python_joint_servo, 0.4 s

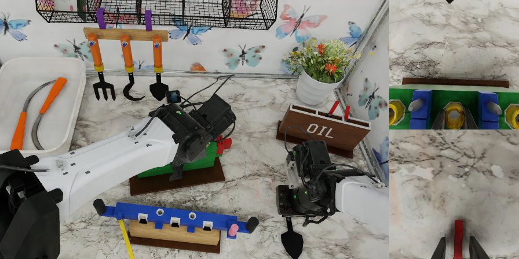R joints 5 88 41 -29 2 7, 275 -285 15, 25 -1 -97, -5 -100 0, 28. L joints -49 124 107 -55 -30 -55, 383 -7 120, 56 12 -82, 18 -98 -2, 21. Camera 1 -4 698, 59 -7 -80, -3 -100 6
right.servo_j([0.088, 1.537, 0.717, -0.514, 0.041, 0.120])
right.gripper.move(0.028)
left.servo_j([-0.857, 2.166, 1.874, -0.956, -0.515, -0.954])
left.gripper.move(0.021)

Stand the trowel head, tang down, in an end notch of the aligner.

right.gripper.move(0.000)
left.servo_j([-0.857, 2.164, 1.864, -0.950, -0.506, -0.947])
left.gripper.move(0.037)
